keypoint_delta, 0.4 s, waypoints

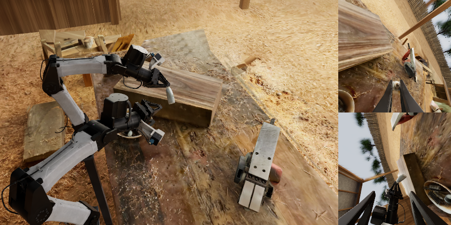R -51 658 721, 70 31 64, -37 93 -5, 71. L -13 707 969, 86 51 7, 45 -67 -59, 16. Camera 1002, 0 67 74, 100 0 0

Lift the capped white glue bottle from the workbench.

R499501501498496505495504503 L488507594484525473504497486
